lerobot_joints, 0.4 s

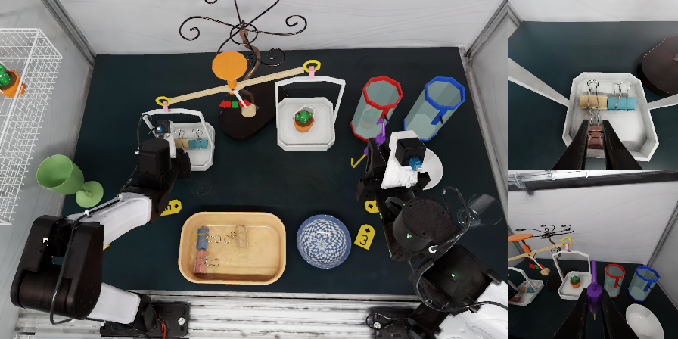R joints 43 47 40 1 37 4, 288 -173 320, 99 11 -9, 11 -99 -1, 14. L joints -9 94 37 18 -9 -6, 407 268 57, 78 3 -63, 3 -100 -1, 17. Camera 9 0 876, 39 7 -92, 2 -100 -7
{"right_j1.pos": 43.4, "right_j2.pos": 47.4, "right_j3.pos": 39.7, "right_j4.pos": 1.5, "right_j5.pos": 37.2, "right_j6.pos": 4.4, "right_grip.pos": 16, "left_j1.pos": -9.3, "left_j2.pos": 94.3, "left_j3.pos": 36.6, "left_j4.pos": 18.3, "left_j5.pos": -8.9, "left_j6.pos": -6.2, "left_grip.pos": 19}

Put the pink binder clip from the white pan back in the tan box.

{"right_j1.pos": 43.4, "right_j2.pos": 47.4, "right_j3.pos": 39.7, "right_j4.pos": 1.5, "right_j5.pos": 37.2, "right_j6.pos": 4.4, "right_grip.pos": 0, "left_j1.pos": -8.7, "left_j2.pos": 90.3, "left_j3.pos": 38.2, "left_j4.pos": 15.6, "left_j5.pos": -8.4, "left_j6.pos": -5.7, "left_grip.pos": 11}
